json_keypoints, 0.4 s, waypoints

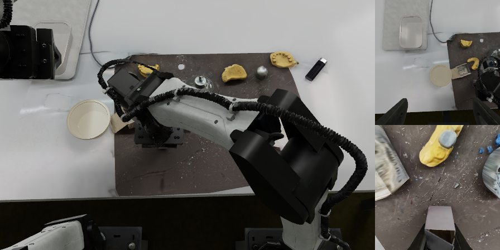R 233 76 27, 4 3 -100, 0 -100 -3, 29. L 274 261 307, 49 0 -87, -1 -100 -1, 83. Camera 3 6 698, 38 1 -93, 1 -100 -1
{"right": {"points": [229.2, 71.8, 146.5, 233.4, 100.2, 27.5, 233.6, 51.5, 25.9]}, "left": {"points": [214.8, 260.7, 411.7, 273.4, 209.3, 306.9, 274.9, 312.0, 307.8]}}

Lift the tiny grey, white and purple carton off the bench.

{"right": {"points": [234.8, 61.0, 196.8, 240.2, 92.1, 78.6, 239.9, 45.2, 75.6]}, "left": {"points": [234.6, 250.5, 406.2, 295.2, 193.7, 308.6, 290.3, 282.6, 295.3]}}
